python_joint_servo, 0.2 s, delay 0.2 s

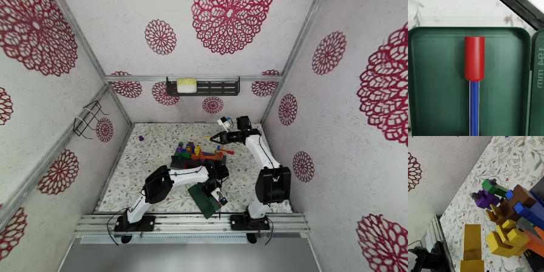R joints 5 95 83 -43 -67 1, 359 -112 280, 14 93 -34, 55 -35 -76, 14. L joints -66 129 102 -59 14 77, 138 -116 22, -22 -13 -97, -59 81 2, 5. Camera -118 -61 887, 64 -1 -77, -1 -100 0
right.servo_j([0.092, 1.662, 1.456, -0.755, -1.167, 0.022])
right.gripper.move(0.014)
left.servo_j([-1.148, 2.253, 1.778, -1.025, 0.250, 1.340])
left.gripper.move(0.005)

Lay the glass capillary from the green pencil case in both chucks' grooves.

right.servo_j([0.080, 1.668, 1.435, -0.745, -1.179, 0.030])
right.gripper.move(0.000)
left.servo_j([-1.086, 2.093, 1.832, -1.176, 0.231, 1.352])
left.gripper.move(0.000)
